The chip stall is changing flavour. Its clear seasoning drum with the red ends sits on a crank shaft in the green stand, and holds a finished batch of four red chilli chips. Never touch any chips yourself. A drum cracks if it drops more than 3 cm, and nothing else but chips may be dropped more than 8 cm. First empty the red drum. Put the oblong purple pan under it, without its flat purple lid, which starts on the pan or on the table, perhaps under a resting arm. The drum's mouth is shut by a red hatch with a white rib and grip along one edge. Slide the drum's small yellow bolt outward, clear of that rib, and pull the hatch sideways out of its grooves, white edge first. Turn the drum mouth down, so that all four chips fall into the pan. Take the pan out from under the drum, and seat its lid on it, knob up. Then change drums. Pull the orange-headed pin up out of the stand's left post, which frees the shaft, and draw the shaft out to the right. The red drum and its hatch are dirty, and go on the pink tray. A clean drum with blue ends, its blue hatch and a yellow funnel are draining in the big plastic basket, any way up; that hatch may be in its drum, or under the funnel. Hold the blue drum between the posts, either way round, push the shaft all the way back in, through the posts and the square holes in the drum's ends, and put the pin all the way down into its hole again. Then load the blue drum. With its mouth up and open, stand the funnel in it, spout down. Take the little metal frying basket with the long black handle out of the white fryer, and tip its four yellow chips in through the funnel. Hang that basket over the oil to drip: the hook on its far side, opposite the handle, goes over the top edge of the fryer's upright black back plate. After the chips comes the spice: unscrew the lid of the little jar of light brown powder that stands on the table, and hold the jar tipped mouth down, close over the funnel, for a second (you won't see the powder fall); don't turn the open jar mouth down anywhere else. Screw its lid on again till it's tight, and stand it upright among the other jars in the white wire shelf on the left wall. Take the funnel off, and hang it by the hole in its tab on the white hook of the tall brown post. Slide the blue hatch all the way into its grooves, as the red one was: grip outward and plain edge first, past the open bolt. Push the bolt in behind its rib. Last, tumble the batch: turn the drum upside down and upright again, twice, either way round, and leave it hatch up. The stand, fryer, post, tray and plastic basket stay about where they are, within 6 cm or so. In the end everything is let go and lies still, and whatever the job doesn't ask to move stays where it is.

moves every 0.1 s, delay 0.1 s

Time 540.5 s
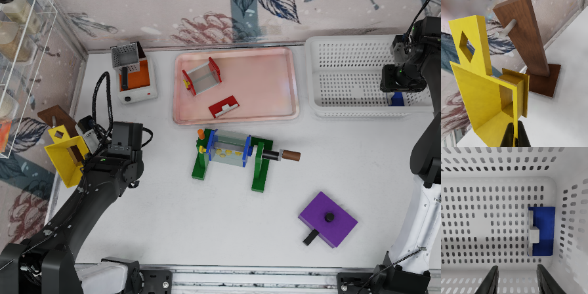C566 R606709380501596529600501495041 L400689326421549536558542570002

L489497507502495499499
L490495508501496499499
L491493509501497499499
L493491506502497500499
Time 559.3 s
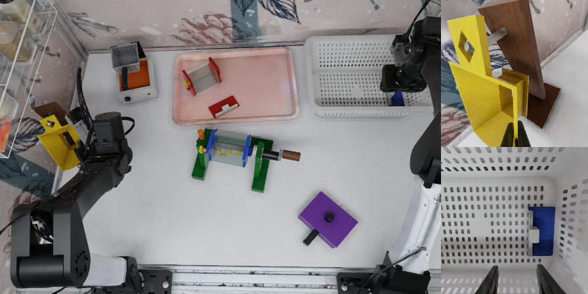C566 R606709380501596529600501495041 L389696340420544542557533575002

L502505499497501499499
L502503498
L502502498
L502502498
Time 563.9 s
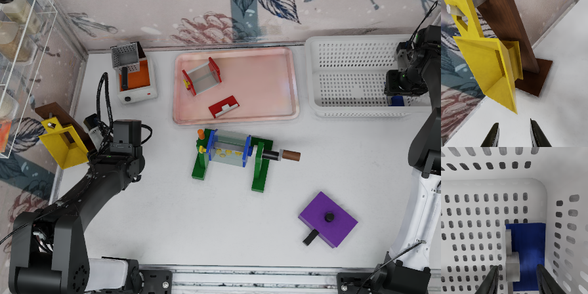C566 R615722384502596527600500493040 L399699333424552538562540568031

R498508502 L495477506510497503500
R498508502 L495477506510497503500
R499507502 L495477506510497503500
R499506502 L495477506510497503500
R499506501 L495479506510497503500
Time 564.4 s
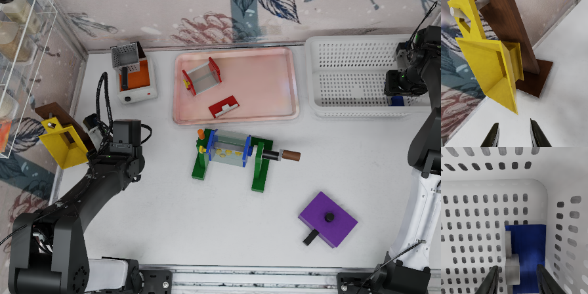C566 R615723384502596527600500494040 L399698333423551539561540569031

R499505501 L497485505508498502500
R499504501 L498493502504498501500
R499504501 L498497501
R499504501 L499498501
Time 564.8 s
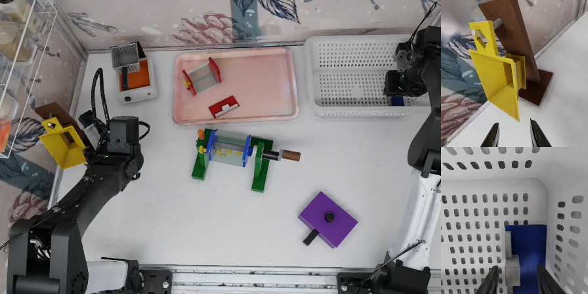C566 R615723384502596527600500494040 L398694334422547541559536572031

R500504501
R500504501
R500503501
hold
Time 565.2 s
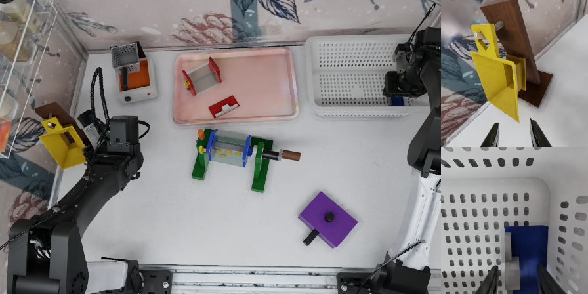C566 R615724384502597526600500494040 L398693335422547541559535573031

hold
R500498501
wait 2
R500499501501500500460
R500499501501500500460
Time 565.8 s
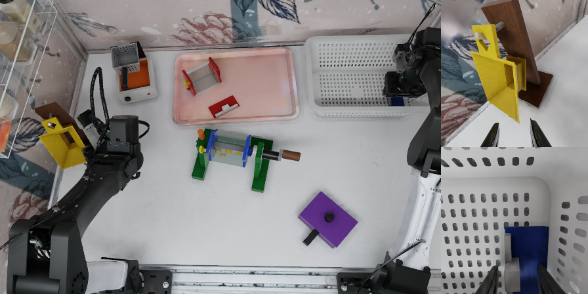C566 R615725384502597526600500494029 L398693335421546541559535573031

R500499500501500500482
R500499499500500500487
R500500498500500500487
R500500498499500500487
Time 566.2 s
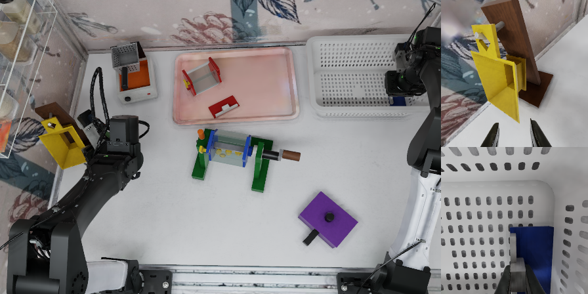C566 R615724385502596527600500494014 L398693334421547541559535573031

R500497498
R499494498
R498485496500500500490
R496479493
R493469488502501500490
R490457486504501499490
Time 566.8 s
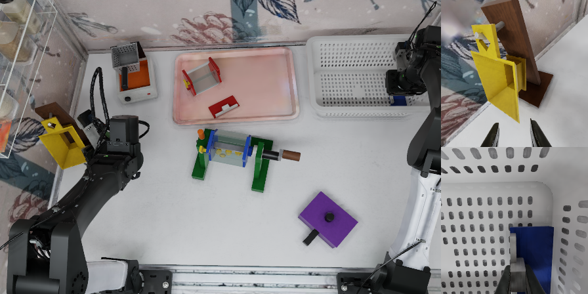C566 R615723385501596527600500494014 L398693334421547541559535573031

R487445486507501499490
R486437492510500498490
R486439492511501498490
R487445490509501499490
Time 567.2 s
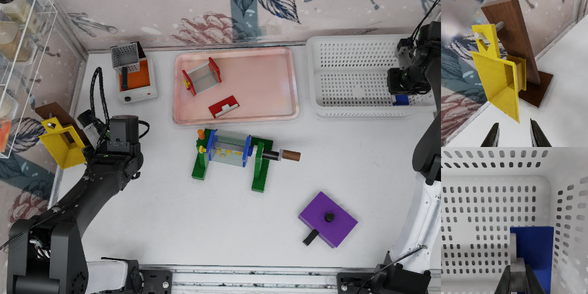C566 R611712381502595530600500496014 L398693334421547541559535573031

R487450487508502499490
R487451487508502500490
R479446480506498504490
R472440476505495509490
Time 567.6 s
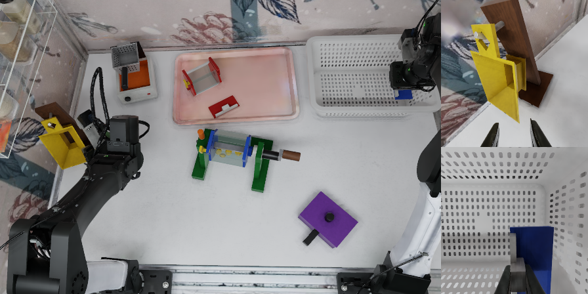C566 R608700378503593536600499496014 L398693334421547541559535573031

R464449471503491508490
R457461468502488506490
R452472467502486504490
R462483474500489503490
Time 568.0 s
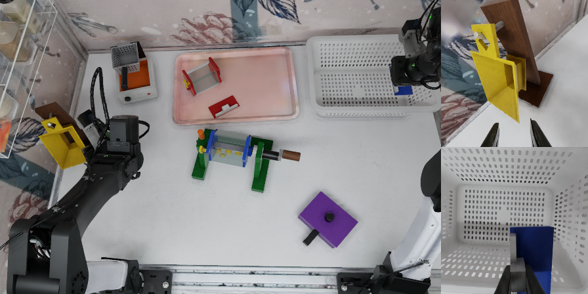C566 R599687372496592540600503503014 L398693334421547541559535573031

R465484476501489502490
R466483476502489501490
R461482471502487500490
R466480477504489500490
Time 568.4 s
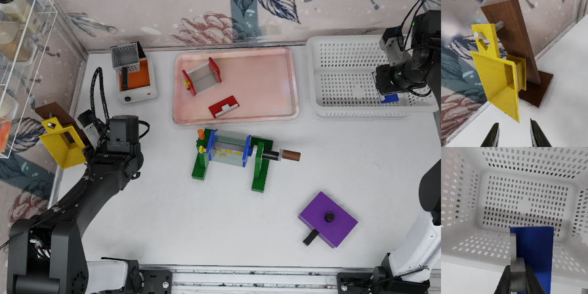C566 R589686367491592537599504513014 L398693334421547541559535573031

R465479478504489500490
R466481476504489500490
R463482473503487500490
R469484477503489500490
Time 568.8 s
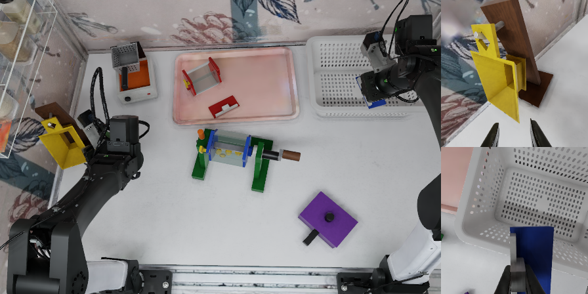C566 R577682360487592537596503526014 L398693334421547541559535573031

R469482477504489500490
R468484474503489500490
R464484470502488500490
R470485475502490500490
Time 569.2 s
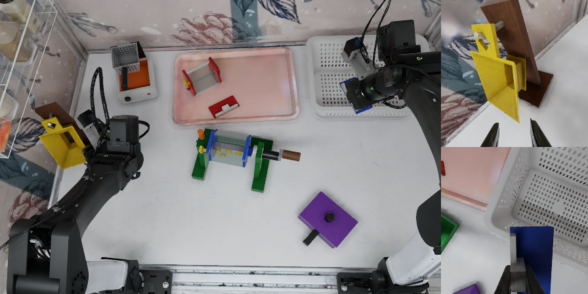C566 R566679355483591537592501538014 L398693334421547541559535573031

R472485474502490500490
R472487472502490499490
R467487469501489499490
R472488473501490499490
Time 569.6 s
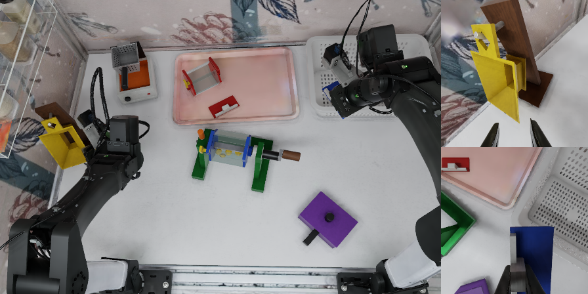C566 R557676351480591537588500547014 L398693334421547541559535573031

R474487473502490499490
R474487472502490498490
R470485469502489498490
R475487473502491499490
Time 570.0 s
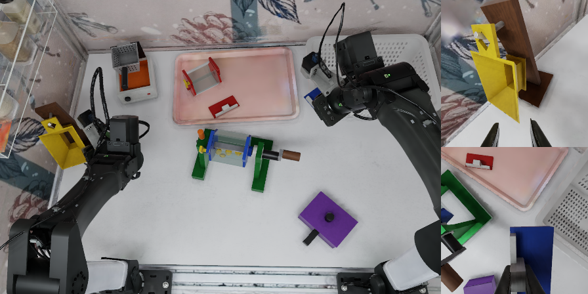C566 R544674344476591535581498559014 L398693334421547541559535573031

R476486474502491499490
R475484475502491499490
R471482472503490499490
R475481476503491500490
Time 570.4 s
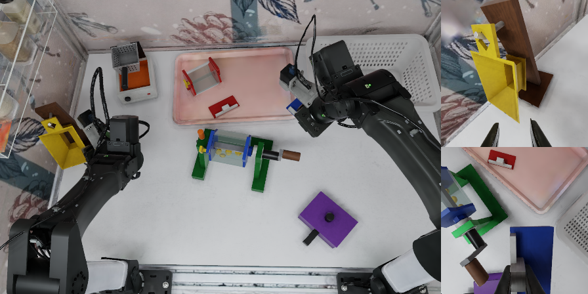C566 R536673338475591532574497567014 L398693334421547541559535573031

R476481477503492500490
R475480477503492500490
R470479475504490500490
R475483478503492500490
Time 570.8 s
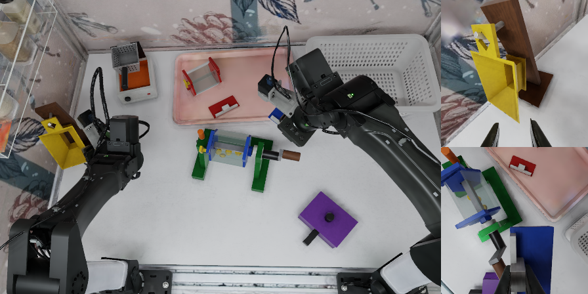C566 R523669331471591531564494576014 L398693334421547541559535573031

R476486479501492499490
R475488479501492498490
R470489477501490498490
R476492479500492499490
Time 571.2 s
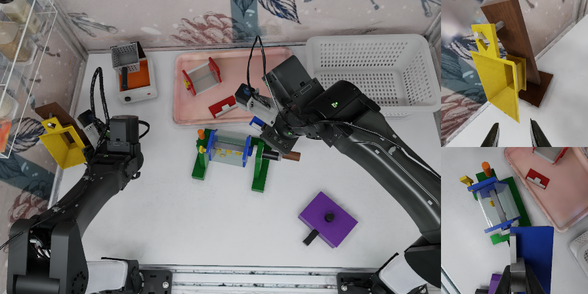C566 R513664325468590530555492583014 L398693334421547541559535573031

R477493479500492498490
R475493479500492498490
R470492476501490498490
R467500471501489497490
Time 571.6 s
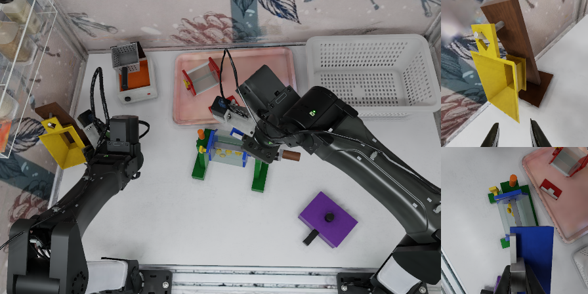C566 R503663320466590527545490589014 L398693334421547541559535573031

R470508471501489495490
R479510479501492495490
R483518483502494494490
R486523485503496494490
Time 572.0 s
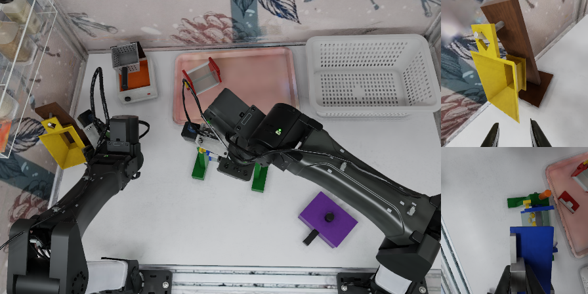C566 R491666311467592522533489594014 L398693334421547541559535573031

R488525486503496495490
R489534486503497494490
R491540489503498494490
R492542491503499495490
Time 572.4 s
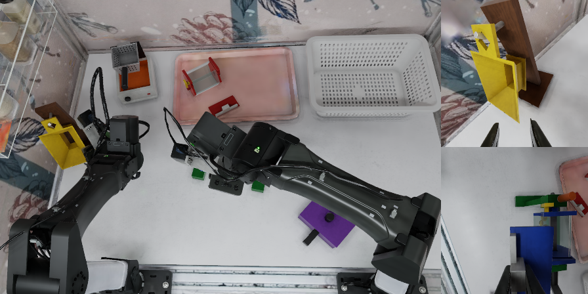C566 R488674306472593522526486595014 L398693334421547541559535573031

R493530495503500497490
R493525498503501498490
R494521501503501499490
R496523500503501498490
